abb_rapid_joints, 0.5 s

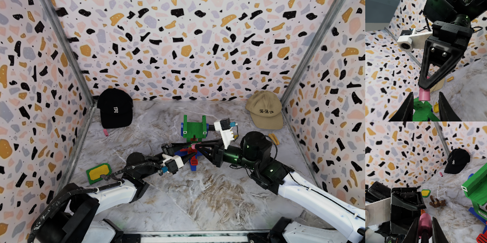R joints 40 64 46 6 -26 26, 242 -10 295, 41 89 -17, 75 -44 -50, 15. L joints -33 77 25 69 37 32, 237 22 284, 30 -92 25, -65 -39 -65, 32. Camera -139 70 867, 65 -3 -76, -2 -100 3
T_ROB_R: MoveAbsJ [39.6,63.8,46.5,6.1,-25.8,26.3], vmax, fine, tool0;
T_ROB_R: g_MoveTo 15.4;
T_ROB_L: MoveAbsJ [-33.3,77.4,25.2,69.2,36.8,31.8], vmax, fine, tool0;
T_ROB_L: g_MoveTo 32.2;

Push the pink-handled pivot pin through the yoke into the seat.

T_ROB_R: g_MoveTo 0.0;
T_ROB_L: MoveAbsJ [-34.0,79.8,27.9,68.5,36.9,32.7], vmax, fine, tool0;
T_ROB_L: g_MoveTo 31.2;
